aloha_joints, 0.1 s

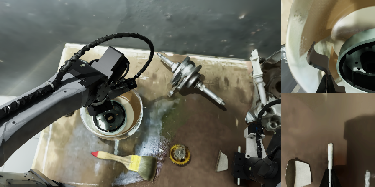R joints -17 74 28 -33 -4 -19, 203 -281 15, 21 1 -98, 4 -100 0, 6. L joints -20 91 57 -49 -17 37, 287 177 72, 20 24 -95, -80 -52 -30, 4. Camera 93 -5 700, 35 8 -93, 22 -97 0
[-0.352, 1.596, 0.990, -0.857, -0.295, 0.638, 0.04, -0.293, 1.293, 0.495, -0.578, -0.068, -0.336, 0.07]

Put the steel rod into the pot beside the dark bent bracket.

[-0.351, 1.616, 0.973, -0.857, -0.298, 0.640, 0.00, -0.295, 1.295, 0.480, -0.569, -0.067, -0.336, 0.00]
